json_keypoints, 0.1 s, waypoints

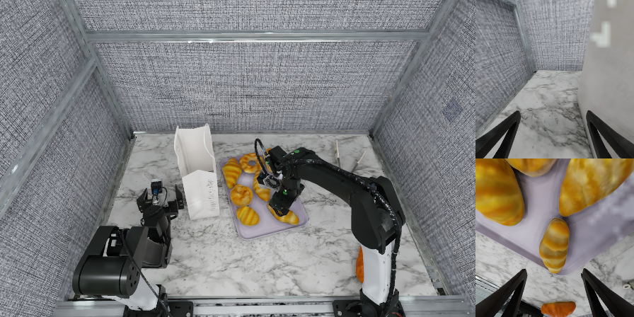R 324 -92 81, -2 -1 -100, 80 -59 -1, 81. L 356 333 134, 97 20 -14, 19 -98 -8, 93. Camera -111 75 880, 63 0 -78, -1 -100 0
{"right": {"points": [325.8, -91.8, 201.4, 283.4, -62.5, 81.9, 364.5, -122.3, 81.0]}, "left": {"points": [239.0, 309.4, 150.2, 366.1, 277.5, 129.5, 345.0, 388.4, 138.6]}}

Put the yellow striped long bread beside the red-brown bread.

{"right": {"points": [325.9, -88.5, 153.2, 285.3, -58.8, 33.2, 366.1, -118.9, 33.3]}, "left": {"points": [239.0, 309.4, 150.3, 366.2, 277.5, 129.7, 345.0, 388.4, 138.7]}}
